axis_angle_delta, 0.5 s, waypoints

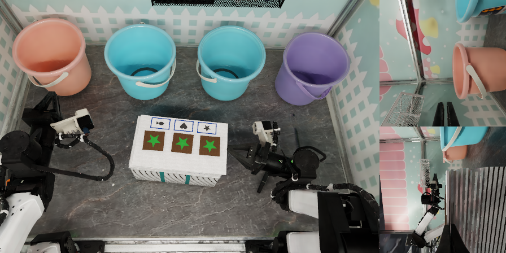R 261 -151 163, 33 94 0, 0 0 -100, 0. L 371 325 240, 100 0 -3, -3 2 -100, 0. Camera 3 -1 873, 42 -4 -91, -1 -100 5

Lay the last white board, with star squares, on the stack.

right position: 0.4 1.3 0.1; rotation: 0.05 -0.38 -0.93 0.7
left position: 0.0 0.0 0.0; rotation: 0.98 0.22 -0.04 0.2
